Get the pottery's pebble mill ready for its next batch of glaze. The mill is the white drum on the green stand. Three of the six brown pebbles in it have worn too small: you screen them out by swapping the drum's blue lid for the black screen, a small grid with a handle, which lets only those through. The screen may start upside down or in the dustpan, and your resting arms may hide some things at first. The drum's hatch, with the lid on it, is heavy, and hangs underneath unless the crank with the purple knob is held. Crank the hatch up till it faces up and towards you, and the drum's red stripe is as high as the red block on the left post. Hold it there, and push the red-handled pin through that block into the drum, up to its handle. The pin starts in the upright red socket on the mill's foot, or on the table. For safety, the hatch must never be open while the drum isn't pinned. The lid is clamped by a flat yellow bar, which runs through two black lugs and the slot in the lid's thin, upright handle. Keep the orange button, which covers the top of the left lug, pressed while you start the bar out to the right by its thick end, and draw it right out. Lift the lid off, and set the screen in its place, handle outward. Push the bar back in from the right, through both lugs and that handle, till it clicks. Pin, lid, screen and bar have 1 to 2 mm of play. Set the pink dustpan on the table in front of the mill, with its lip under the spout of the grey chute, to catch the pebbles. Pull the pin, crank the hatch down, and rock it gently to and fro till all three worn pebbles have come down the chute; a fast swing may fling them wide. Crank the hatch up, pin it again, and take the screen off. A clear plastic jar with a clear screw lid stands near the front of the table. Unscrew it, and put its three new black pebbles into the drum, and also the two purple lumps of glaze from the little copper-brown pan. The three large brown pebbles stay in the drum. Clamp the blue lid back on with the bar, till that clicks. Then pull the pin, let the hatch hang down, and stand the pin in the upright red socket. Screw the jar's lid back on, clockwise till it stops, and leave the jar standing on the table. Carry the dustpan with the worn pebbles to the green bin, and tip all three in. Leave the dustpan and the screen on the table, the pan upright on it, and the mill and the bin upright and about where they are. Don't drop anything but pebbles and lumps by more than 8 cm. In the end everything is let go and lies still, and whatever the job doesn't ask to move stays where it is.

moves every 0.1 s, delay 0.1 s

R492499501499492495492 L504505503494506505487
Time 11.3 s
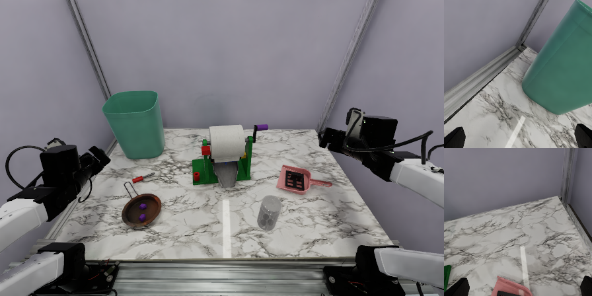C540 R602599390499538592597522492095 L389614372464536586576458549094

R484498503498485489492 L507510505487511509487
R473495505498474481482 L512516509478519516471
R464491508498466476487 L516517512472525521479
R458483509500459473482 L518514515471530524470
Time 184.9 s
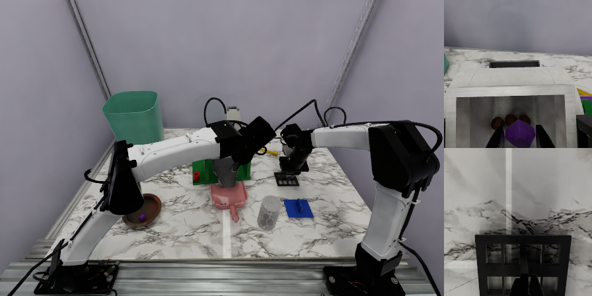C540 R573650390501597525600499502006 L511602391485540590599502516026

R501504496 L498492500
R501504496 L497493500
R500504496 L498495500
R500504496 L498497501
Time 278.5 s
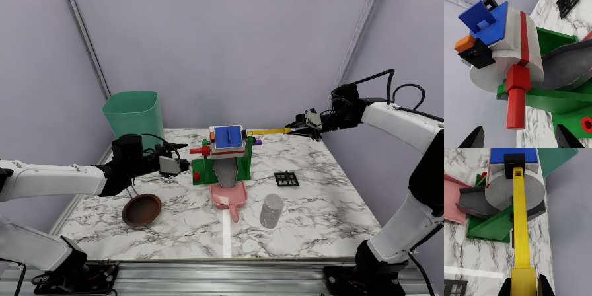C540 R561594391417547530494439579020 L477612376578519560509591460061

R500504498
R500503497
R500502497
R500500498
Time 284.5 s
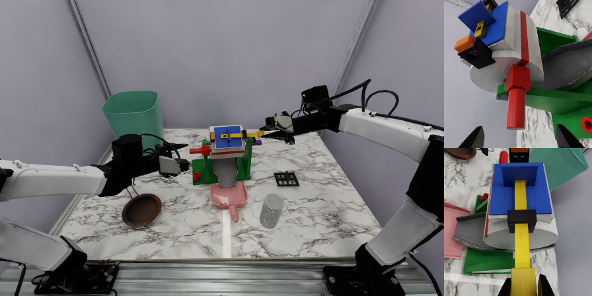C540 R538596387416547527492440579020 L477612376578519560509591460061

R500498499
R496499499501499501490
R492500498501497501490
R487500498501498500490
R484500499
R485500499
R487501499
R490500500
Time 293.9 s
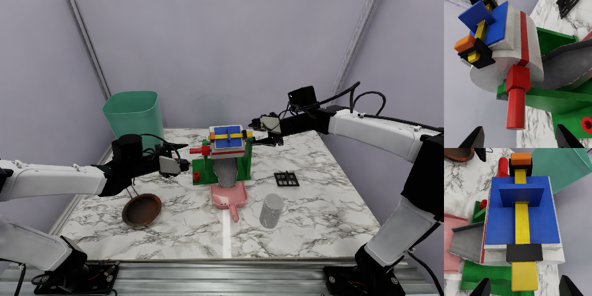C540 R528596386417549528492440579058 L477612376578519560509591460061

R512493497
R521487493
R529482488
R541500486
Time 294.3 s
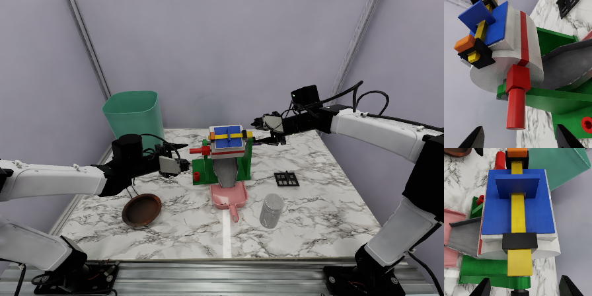C540 R532595387419549531493439579058 L477612376578519560509591460061

R548521485499497502500
R542548503497495501500
R530564521497494501500
R510557539499492502500
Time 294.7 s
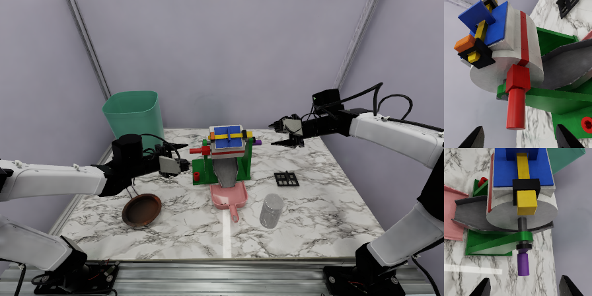C540 R547599388420549535495437578058 L477612376578519560509591460061

R498554546499492503500
R493539539500493503500
R492519534503494504500
R494502519504495505500
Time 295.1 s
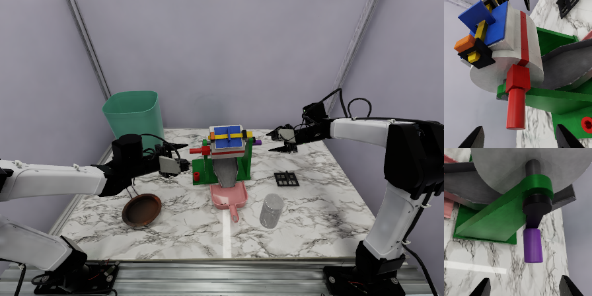C540 R549618402420551530492440579058 L477612376578519560509591460061

R496497509502496505500
R497499500500497504500
R497502498498497503500
R497502497498497503500
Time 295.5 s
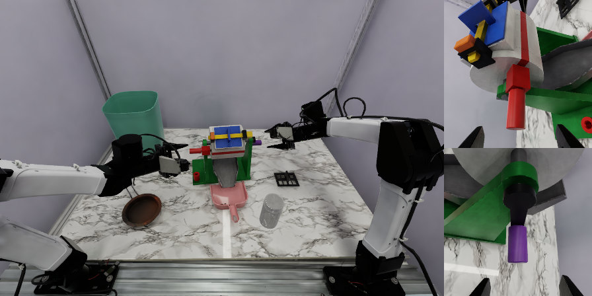C540 R549617406419548532492436576058 L477612376578519560509591460061

R497503497497497503500
R497503497497497503500
R499504498498498502500
R499503499
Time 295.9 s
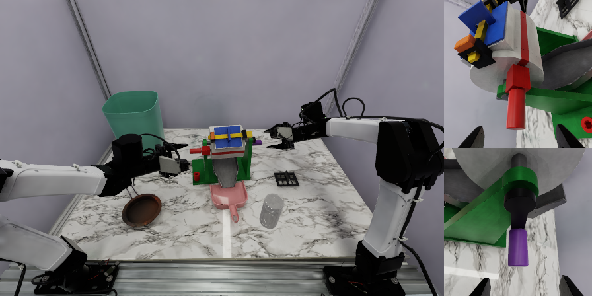C540 R548617406417547530492436577058 L477612376578519560509591460061

hold
hold
hold
R494504501 L505501505
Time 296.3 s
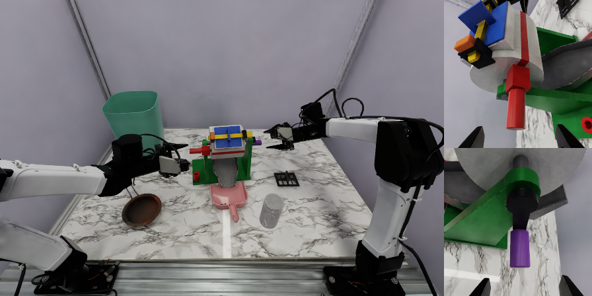C540 R548617405416546529492437577058 L477612376578519560509591460061

R488507503499499500500 L510503510
R483509505 L513504513500501501500
R480509506 L515500515
R478506505 L516494513503501499500
R480504505 L516492511503501498500
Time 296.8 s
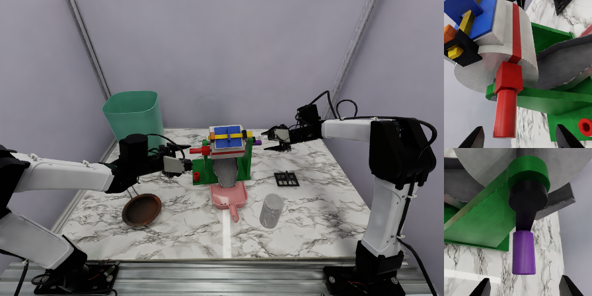C540 R545621407416546527490438577058 L479616379578522559507590457061

R483503507 L515494511503500498500
R485504508 L514494511503500499500
R486505508500503499500 L511493509503499499500
R486505508500503499500 L508491506503499498500
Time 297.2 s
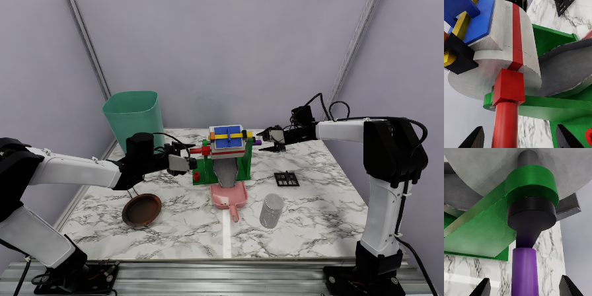C540 R541622407415545525490437577058 L483617381578522559507590457061

R489504506500503499500 L506491504503499498480
R492502505500503498500 L505492503503500498480
R495500504500503498500 L504493503502500499487
R496499504500503498500 L504493503
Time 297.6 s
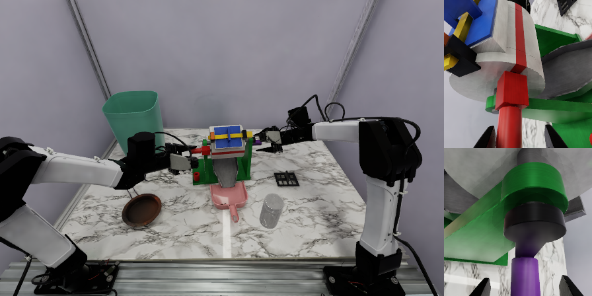C540 R538623408414545525490437577058 L483616382578521559507590458041

R496501503499503498500 L504494503
R496502502499503498500 L503496502
R497502502499503499482 L501500501501500500480
R498501501499502499482 L500501500500500500480
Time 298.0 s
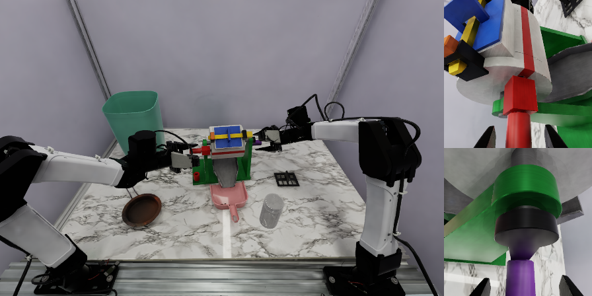C540 R538623409415546526490437577055 L484614382578520559508591459037

R500501502500502500487 L500500500500500500487
hold
hold
hold
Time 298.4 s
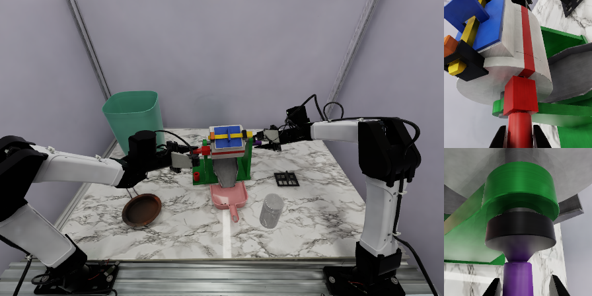C540 R537623409416547528491437578040 L484614383578519559508591460021

R500501498500499500479 L500501500500500500480
R500502498499499500478 L500501499500500500480
R500501498500499500486 L500501499500500500481
R500497502 L500501499500500500481
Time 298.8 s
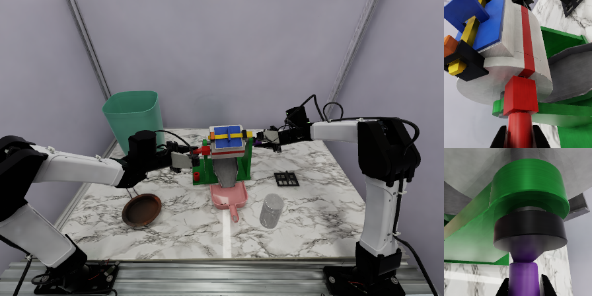C540 R537624409416548527491440579023 L484614383578519559508591460020

R500497502 L500501499500500500481
R500497502
R500497502503500500506
R500497502
R500497502
R500497501
R500497501
R500497502
R500497502
R500497501
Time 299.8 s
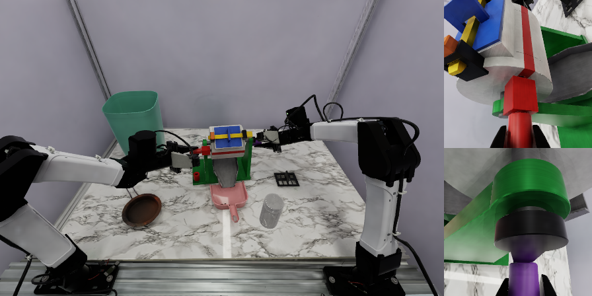C540 R537624409416547527491439579023 L484614383578519559508591460020

R500497501
R500497501
R502505499499501499500
R505513496496501498500
R507520493493502496500
R509527491491502495500
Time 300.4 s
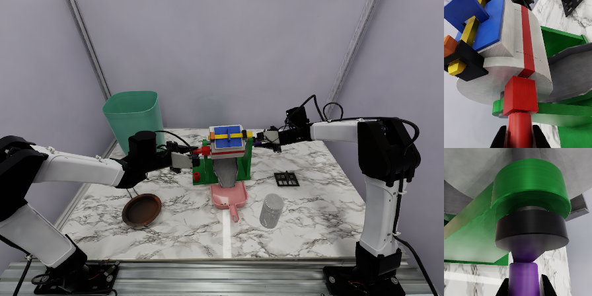C540 R537624409416547527491439579023 L484614383578519560508591460020

R508527491491502495500 L493501500
R508527491490502495500 L486501499
R508526491490503495500 L479502499499499500490
R508526491490503495500 L475503497
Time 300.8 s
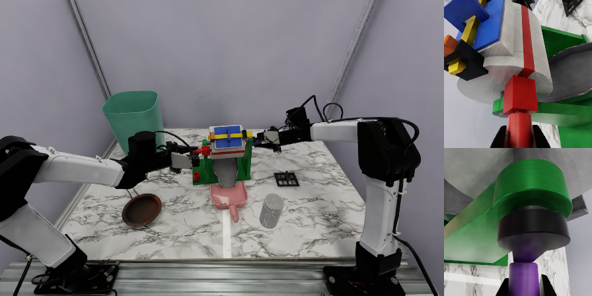C540 R537624409416546527491438578023 L484614383578518560509591461020

R508526491490503494500 L471503497
R509527490490503494500 L471502497
R509528489488503494500 L473502497
R508527488488502495500 L473501496
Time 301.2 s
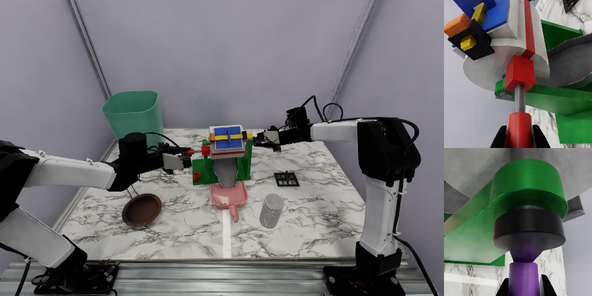C540 R537624409415545528491436577023 L477615382578518560510591460020

R508526489488502494500 L473501496499501502490
R508526489488502494500 L474501495
R508526489488502494500 L481501496
R508526489489502495500 L489502495499502502490
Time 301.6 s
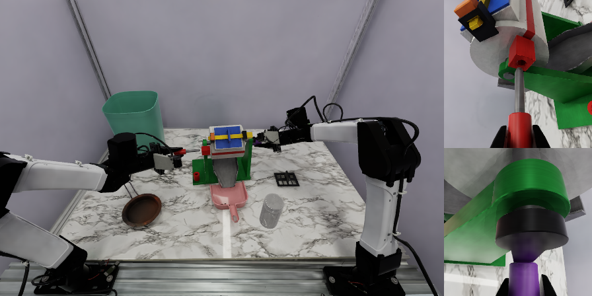C540 R537624409415545528491436577023 L470614381577518561511591460020

R508526489488502495500 L495502496499503502490
R507526489488502495500 L495503497
R507526489488502494500 L495502498
R507526489488502494500 L494502499
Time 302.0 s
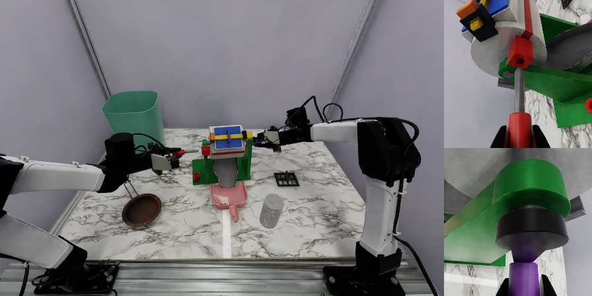C540 R537624409415545527491437577023 L469614380578518559510591460020

R508526489488502495500 L495501499
R508525490489503495500 L497500499
R508525490489502495500
R507526489488502494500
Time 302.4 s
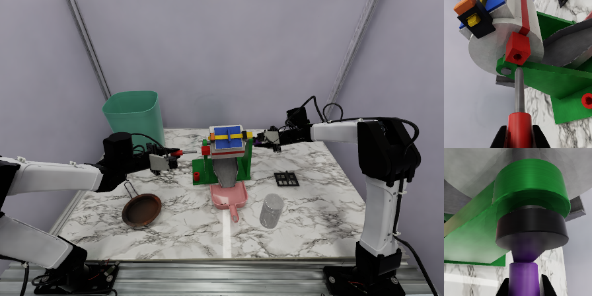C540 R537624409415545527491437577023 L468615380578519559508591459020

R508526489488502494500
R507526489488502494500
R508525490489503495500
R506521496489503494500 L500500498492497496490
R505517503489503494500 L500501496483495493490
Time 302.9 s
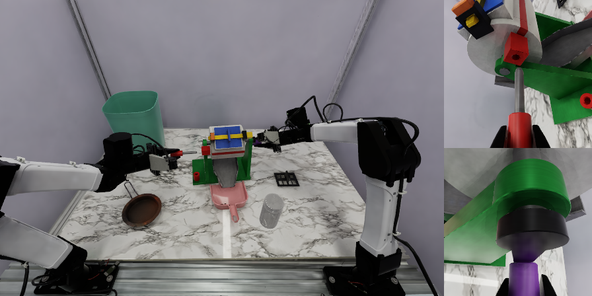C540 R537624409415545527491437577023 L468615380579520559508591459020

R505511506488503493500 L500502493471491488490
R504505510489503494500 L501503492462488485490
R505503506489503494500 L501504492456486483490
R506504502489503494500 L503503492453486482490
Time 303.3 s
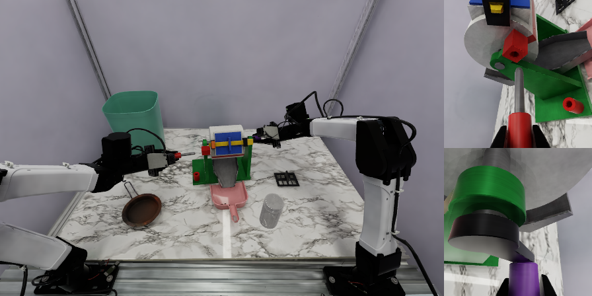C540 R537620412415546527491437577023 L467616377577527558519577440020

R506505497488503494500 L504503493452485482490
R507503495488503494500 L504504493451485482490
R507501492489503494500 L506503495451483483490
R508499490489503494500 L508503496451482484490
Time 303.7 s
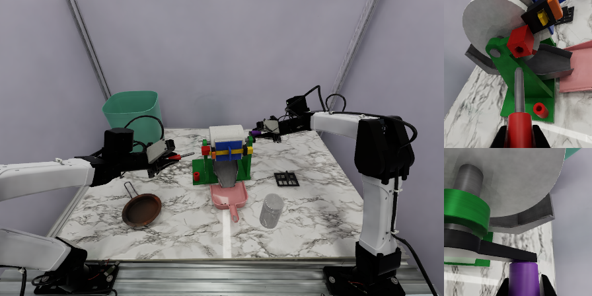C540 R537615414416546527491437577023 L467617375574539554539542418020

R508498487490503494500 L510502499451481484490
R508495483490503494500 L511505501451479486490
R509493479490503495500 L511510503450478487490
R510490475490503495500 L511511503450478488490
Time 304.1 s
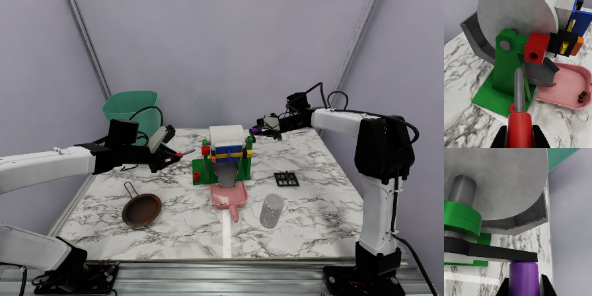C540 R537612414416547527490438578023 L469615375572549548556499417020

R510488472490502496500 L511510504451476489490
R510490470490502496500 L511508504451476489490
R509495471489502496500 L512507503452475490490
R508500474489502497500 L512507503453474491490
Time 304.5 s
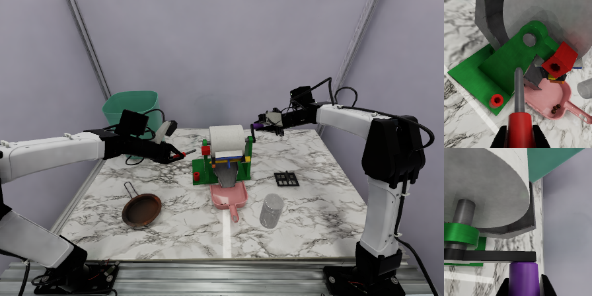C540 R537604411416546530491435575023 L471617378569560540570460441020

R507502476490501498500 L513507501453473493490
R506501478492501498500 L513507500453472494490
R506500477492501499500 L513507500453471495490
R506498477493501499500 L512508500453470496490
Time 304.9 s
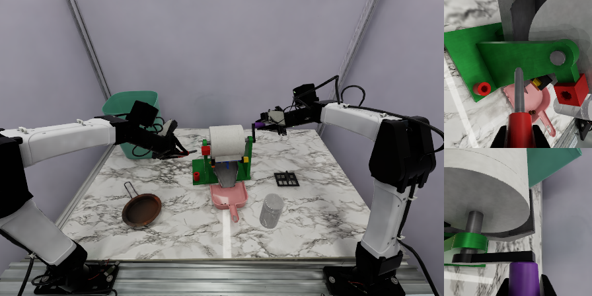C540 R538601408416545530491434575023 L473617381565569530575437481020

R505497477494500500500 L511509500454470497490
R504495477494500500500 L511509498454470498490
R504496482494500500500 L511509497454469500490
R504497485494500500500 L512508496455468501490
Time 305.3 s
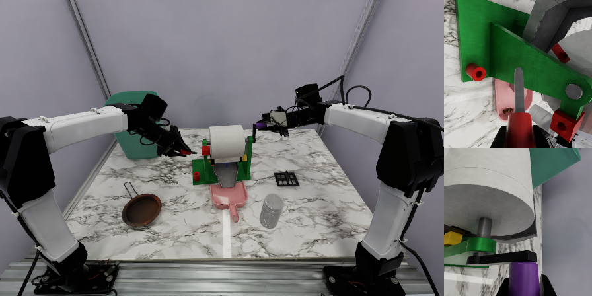C540 R538600404416545529491434574023 L475618385561577519571436528020

R503498487494501500500 L512508495455467502490
R503498487494501500500 L512509494455467504490
R503498488494501500500 L511509494455466505490
R503498488494501500500 L510510494455466506490
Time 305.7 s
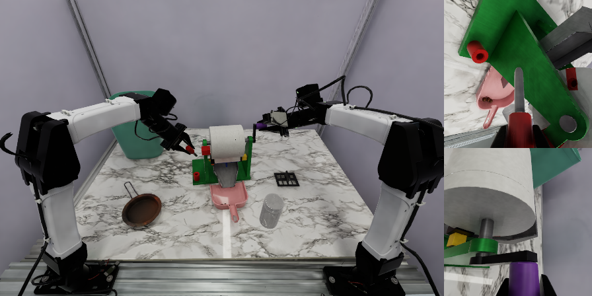C540 R538600403416545529491434574023 L478619388557582508556454569020

R503499489494501500500 L509511491456467507490
R502499491495501500500 L509510489458469507490
R502499495496501500500 L507518487465476506490
R501499499 L505525484472482505490
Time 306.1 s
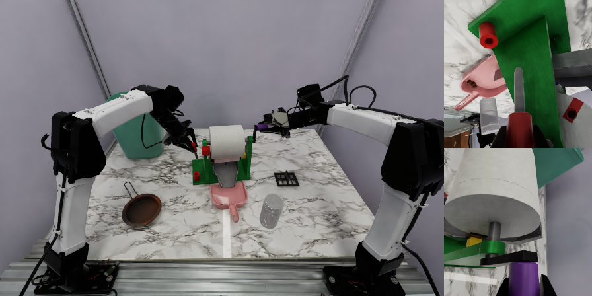C540 R539599401416546528490436577023 L479620390554584497532483593020

L504530483480489504490
L504530486487494503490
L505525489491497502490
L507516493494499501490
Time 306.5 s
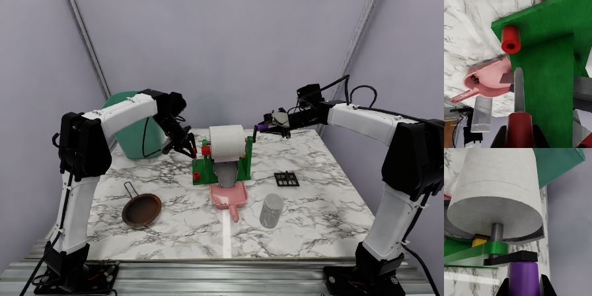C540 R539599400416546527491438578023 L479627387552585489521500598020

L508507495496499500490
L508506494496500500490
L508506494496500500490
L507506494496500500490
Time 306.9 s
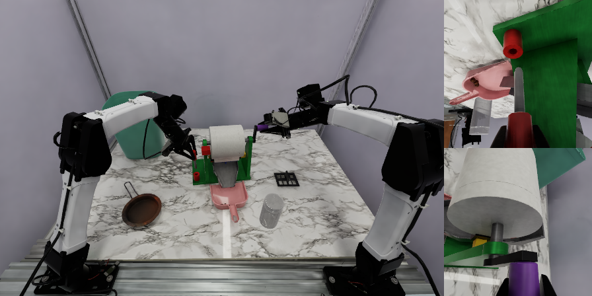C540 R539599400416546527491438578023 L479628387552585489520501598020

L506506494497500500490
L504506496
L501505498
R500499502 L499505499
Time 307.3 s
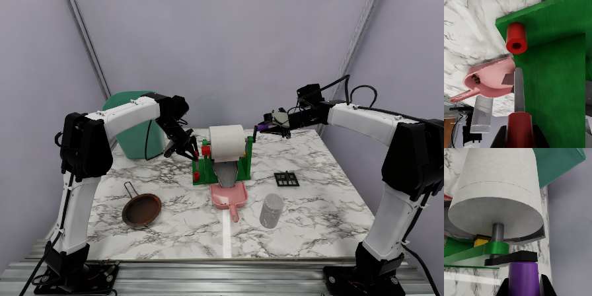C540 R539599400416547527491438578023 L481629386553584488520502598020

R500499502 L498505499
R500499502 L498503500
R500499502 L499501500
R500499502
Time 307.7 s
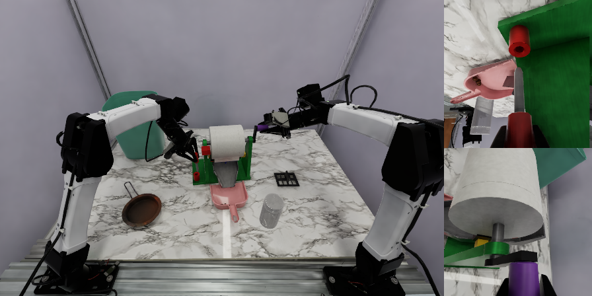C540 R539599400416547527491438578023 L481630386552584487520504598020

R499499502
R499499502
R500499502
R500499502
